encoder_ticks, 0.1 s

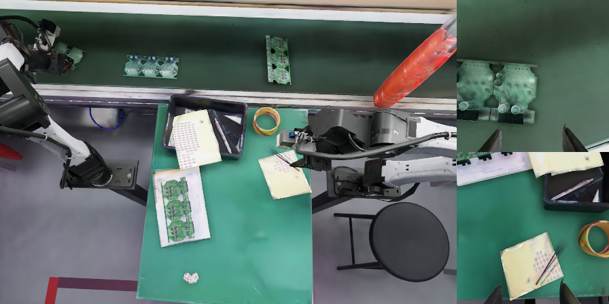R joints 81 59 59 -57 -4 -6, 30 -149 202, 2 56 -83, 100 -3 0, 47. L joints 35 98 63 -32 29 46, 357 562 82, 56 -19 -81, -29 -96 2, 50. Camera -198 13 962, 29 1 -96, 4 -100 0
2969,2721,2723,1403,2007,1983,47,2441,3161,2761,1685,2373,2567,50

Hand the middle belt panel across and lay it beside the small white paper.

2969,2721,2723,1403,2007,1983,47,2475,3181,2795,1679,2414,2631,51
